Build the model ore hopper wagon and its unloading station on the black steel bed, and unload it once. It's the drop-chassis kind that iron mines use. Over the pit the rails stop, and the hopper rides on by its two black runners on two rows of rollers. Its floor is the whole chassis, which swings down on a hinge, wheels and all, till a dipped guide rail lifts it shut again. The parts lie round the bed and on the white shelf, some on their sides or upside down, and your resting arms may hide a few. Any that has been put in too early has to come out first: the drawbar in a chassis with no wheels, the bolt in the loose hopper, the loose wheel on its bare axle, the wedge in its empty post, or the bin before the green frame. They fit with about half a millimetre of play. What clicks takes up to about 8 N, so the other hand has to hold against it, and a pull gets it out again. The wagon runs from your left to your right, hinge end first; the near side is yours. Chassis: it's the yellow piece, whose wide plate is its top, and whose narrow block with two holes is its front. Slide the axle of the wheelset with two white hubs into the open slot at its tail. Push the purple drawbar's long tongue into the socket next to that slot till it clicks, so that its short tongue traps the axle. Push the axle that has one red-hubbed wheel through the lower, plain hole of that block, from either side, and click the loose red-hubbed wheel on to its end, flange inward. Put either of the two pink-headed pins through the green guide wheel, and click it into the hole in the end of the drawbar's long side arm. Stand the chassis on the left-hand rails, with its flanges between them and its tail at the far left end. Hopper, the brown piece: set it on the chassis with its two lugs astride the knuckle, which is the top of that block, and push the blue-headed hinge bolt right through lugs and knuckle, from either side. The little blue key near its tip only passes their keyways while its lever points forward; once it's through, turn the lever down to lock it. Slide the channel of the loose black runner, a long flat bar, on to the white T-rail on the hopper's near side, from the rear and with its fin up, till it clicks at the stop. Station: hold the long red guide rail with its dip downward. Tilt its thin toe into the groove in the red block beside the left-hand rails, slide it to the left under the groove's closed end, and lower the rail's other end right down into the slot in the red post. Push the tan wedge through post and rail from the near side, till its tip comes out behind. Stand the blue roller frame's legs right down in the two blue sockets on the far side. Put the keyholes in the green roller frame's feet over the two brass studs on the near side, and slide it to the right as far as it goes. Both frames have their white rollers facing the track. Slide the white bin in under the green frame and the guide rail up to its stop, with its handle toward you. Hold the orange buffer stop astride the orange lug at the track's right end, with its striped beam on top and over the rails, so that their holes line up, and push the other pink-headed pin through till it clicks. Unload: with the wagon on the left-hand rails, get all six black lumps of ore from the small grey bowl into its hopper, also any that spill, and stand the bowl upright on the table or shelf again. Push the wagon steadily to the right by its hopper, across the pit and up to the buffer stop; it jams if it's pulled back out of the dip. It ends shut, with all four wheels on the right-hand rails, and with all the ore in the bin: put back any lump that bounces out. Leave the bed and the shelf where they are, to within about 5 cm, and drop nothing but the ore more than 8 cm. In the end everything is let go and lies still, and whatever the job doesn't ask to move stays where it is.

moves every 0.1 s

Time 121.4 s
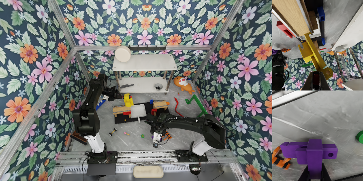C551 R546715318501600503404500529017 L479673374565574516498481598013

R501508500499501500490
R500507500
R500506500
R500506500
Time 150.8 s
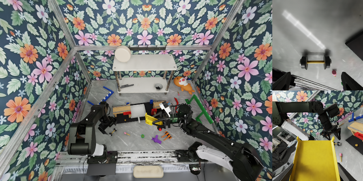C551 R531662322401510494502563578068 L460713327522597485564497577086

R497496512504504504490
R497496512504504504490
R496495512504504505490
R496495512505503505490
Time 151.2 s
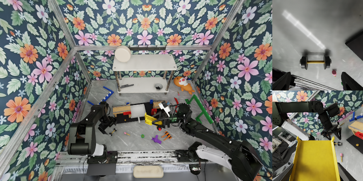C551 R531663322401509493501564577068 L460713327522597485564497577086

R496494512505503505490
R497493511505504505490
R497492512506504505490
R498492513506504506490
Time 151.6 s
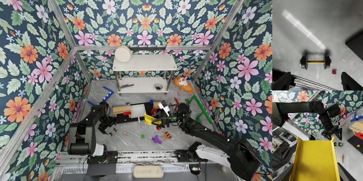C551 R530663323401508492499564577068 L460713327522597485564497577086

R497493513506504505490
R498493513506504505490
R498492513506504506490
R498492513506504506490
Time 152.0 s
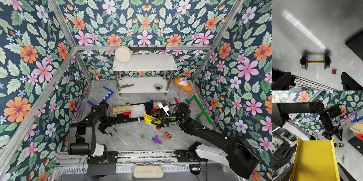C551 R530663324401507491497564577068 L460713327522597485564497577086

R497492514505504506490
R498492513505504505490
R498492513506505505490
R498492513506505505490
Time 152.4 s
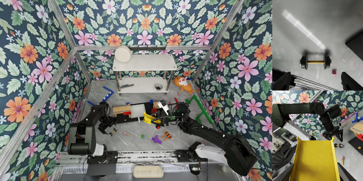C551 R529663324401505490496564577068 L460713327522597485564497577086

R498492513506505506490
R498492514506504506490
R499492513506505505490
R499492511506505505490
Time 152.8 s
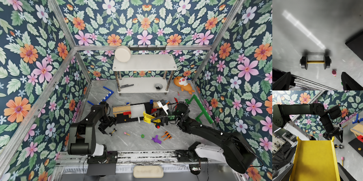C551 R529663325401504489495564577068 L460713327522597485564497577086

R499491510506505504490
R499492510505505504490
R499492510505505504490
R499493510505505504490
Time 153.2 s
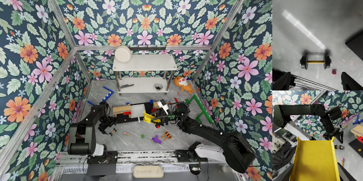C551 R529663326401503490494563577068 L460713327522597485564497577086

R499494509505505503490
R500494506504504503490
R500496503503502502490
R500498501
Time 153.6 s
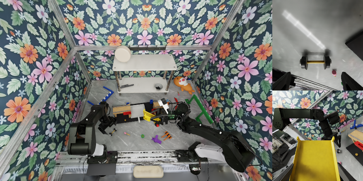C551 R528661327400501493495560580068 L460713327522597485564497577086

hold
R500502500
R500503500
R500503500
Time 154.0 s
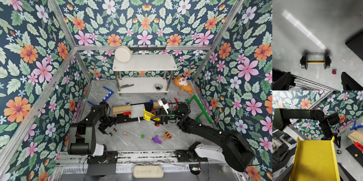C551 R528661328400500494495559580068 L460713327522597485564497577086

R501502499
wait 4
R500500500
R499500501
R499500502500499501490
R499500503
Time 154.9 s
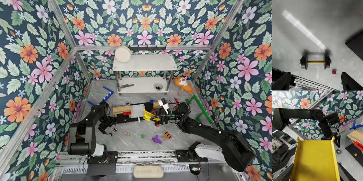C551 R528661328400501494496560580068 L460713327522597485564497577086

R499500503
R498499502
R498498501501498502490
R498498501501498502490
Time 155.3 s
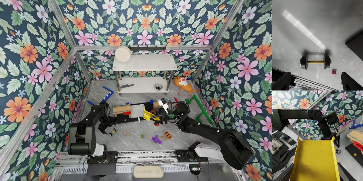C551 R528662329400500494495561579068 L460713327522597485564497577086

R498498502501498502490
R499499502
R499499502
R499498500
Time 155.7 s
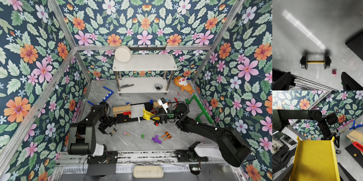C551 R528663330400500494495561579068 L460713327522597485564497577086

R499497499
R499497499
R499498499
R499498499
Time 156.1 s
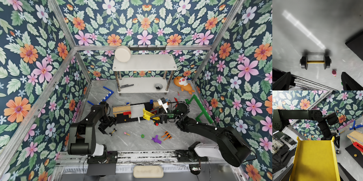C551 R528662330400499493494560580068 L460713327522597485564497577086

R499498500
hold
hold
hold
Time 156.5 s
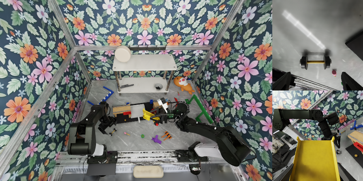C551 R528662330400499492493560580068 L460713327522597485564497577086

R499498500
L500502500
L502504499
L502506499
L502507500
L502507502
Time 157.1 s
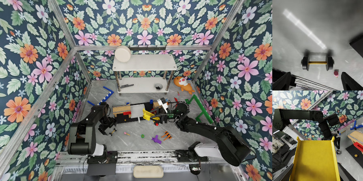C551 R528662330400499492493560580068 L460715326522596484564499577086

R500498501 L502507502
L502507502
L502507503
L502507503501499500500
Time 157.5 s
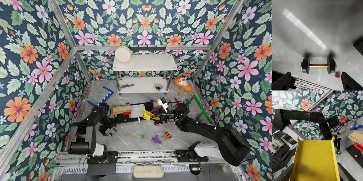C551 R528662330400499492493560580068 L460717325521596484564499577086

L502507504
L502507503
L503507503
L503507503
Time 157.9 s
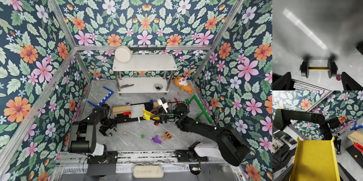C551 R528662330400499492493560580068 L460719324521596483564499577086

L503508504
L502508504
L503508504
L503507503
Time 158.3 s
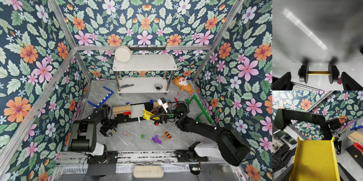C551 R528662330400499492493560580068 L461721324521596483564500577086

L503507503
L502507503
L503507503
L503505504
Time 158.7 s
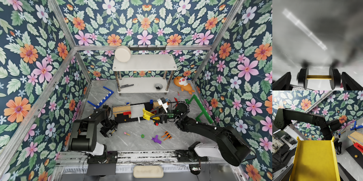C551 R528662330400499492493560580068 L461723324521596483564500577086

L502503504
L502502505
L502502504
L501502503
